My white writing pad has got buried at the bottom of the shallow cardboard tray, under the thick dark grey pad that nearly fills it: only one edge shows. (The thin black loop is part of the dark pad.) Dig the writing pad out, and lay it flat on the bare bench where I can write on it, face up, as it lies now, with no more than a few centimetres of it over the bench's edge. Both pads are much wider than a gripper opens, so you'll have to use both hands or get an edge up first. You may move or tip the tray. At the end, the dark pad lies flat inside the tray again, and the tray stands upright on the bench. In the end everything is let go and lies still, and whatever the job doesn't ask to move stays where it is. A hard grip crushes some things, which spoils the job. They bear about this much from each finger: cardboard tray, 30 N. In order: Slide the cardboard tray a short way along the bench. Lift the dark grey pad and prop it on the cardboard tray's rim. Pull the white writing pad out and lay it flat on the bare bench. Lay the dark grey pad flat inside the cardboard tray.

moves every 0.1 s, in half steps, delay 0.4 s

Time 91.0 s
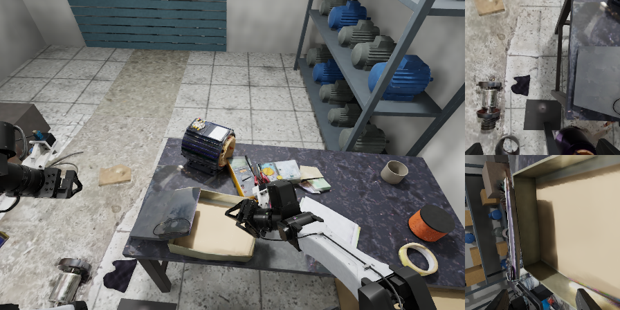C547 R499666342423557530555582484058 L392630344502589545600499497094

R456478549515508508500
R455484545512506507500
R459484544512506507500
R466484541512508507500
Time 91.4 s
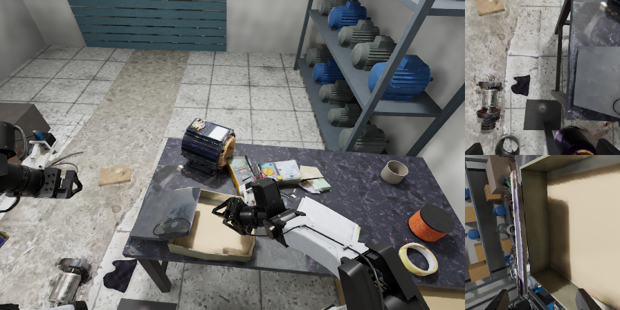C547 R490667345421554529552584486058 L392630344502589545600499497094

R470484540512508507500
R470484540512508507500
R470484540512506505500
R470484538512506505500
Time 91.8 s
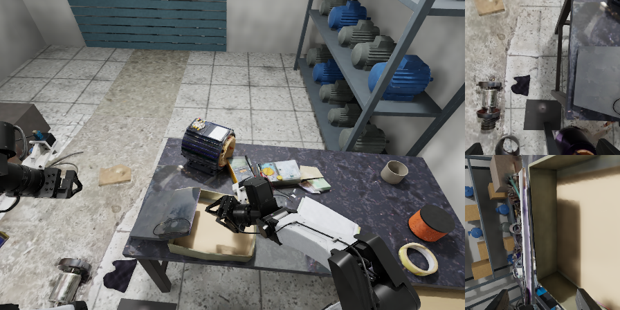C547 R485667346419552527550585486058 L392630344502589545600499497094

R474484537512506505500
R481484535512508505500
R485484534512508505500
R487484533511508503500
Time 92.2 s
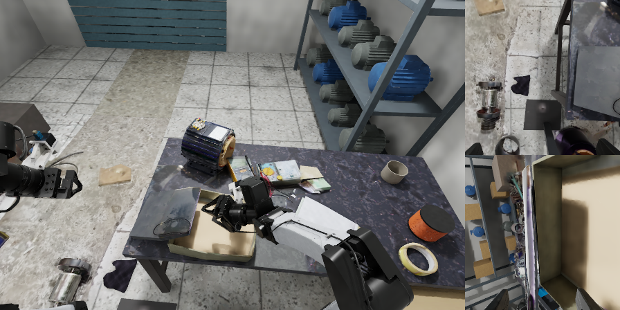C547 R482668347418551527549586487058 L392630344502589545600499497094

R487486533509508503500
R486486531509508503500
R489488526509506503500
R495490518507504502500
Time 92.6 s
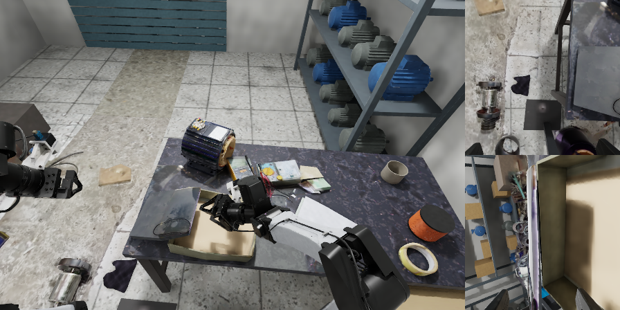C547 R481667347418550527549586487058 L392630344502589545600499497094

R497494511
R500496506
hold
hold
